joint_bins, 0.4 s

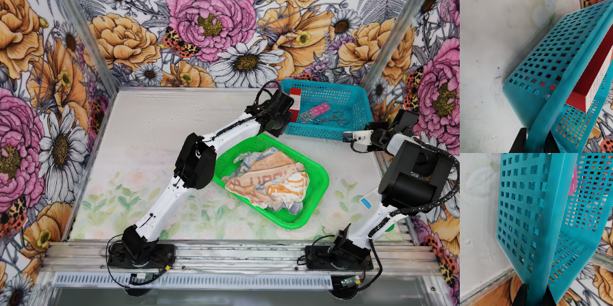R joints -29 100 60 -6 -23 -113, 425 -462 106, 74 5 -67, 67 5 74, 13. L joints -46 149 138 -34 -4 -95, 472 -171 105, 54 -47 -70, 55 -44 71, 15. Camera -183 27 888, 55 1 -84, 1 -100 0

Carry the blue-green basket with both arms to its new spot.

128 128 128 128 128 129 86 128 127 126 129 128 127 85
